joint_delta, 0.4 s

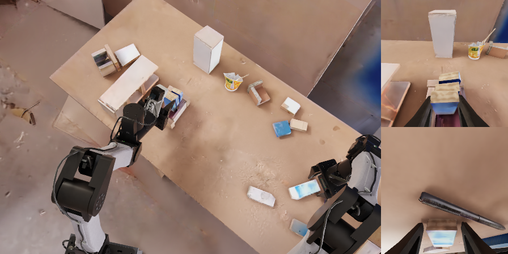R joints -28 127 96 -72 -7 31, 334 -378 16, -15 23 -96, -87 -50 1, 57. L joints -6 112 48 46 17 5, 495 138 89, 87 -37 -32, -39 -92 -1, 37. Camera 56 -29 1060, 35 7 -93, 20 -98 0

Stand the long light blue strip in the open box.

R500500500500500500501 L503488488494503501489
